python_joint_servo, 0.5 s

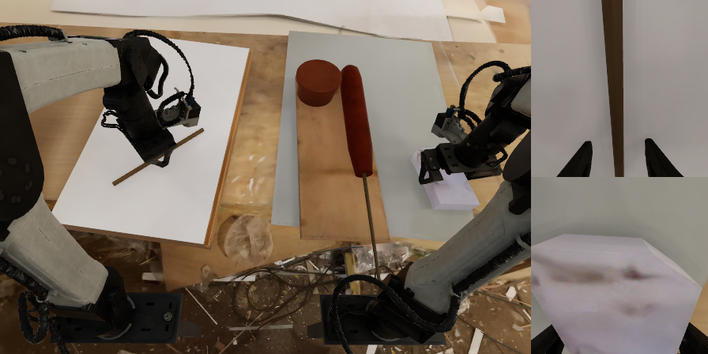R joints -33 109 71 -52 0 -40, 280 -413 24, -1 1 -100, 12 -99 -1, 94. L joints -5 102 68 -57 0 45, 308 204 53, -1 0 -100, -77 -64 1, 46. Camera -37 -11 597, 48 -2 -88, 1 -100 2
right.servo_j([-0.582, 1.908, 1.233, -0.903, -0.004, -0.697])
right.gripper.move(0.094)
left.servo_j([-0.087, 1.781, 1.187, -0.987, -0.004, 0.789])
left.gripper.move(0.046)

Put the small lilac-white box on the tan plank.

right.servo_j([-0.582, 1.908, 1.237, -0.903, -0.004, -0.697])
right.gripper.move(0.054)
left.servo_j([-0.088, 1.783, 1.187, -0.987, -0.004, 0.789])
left.gripper.move(0.001)
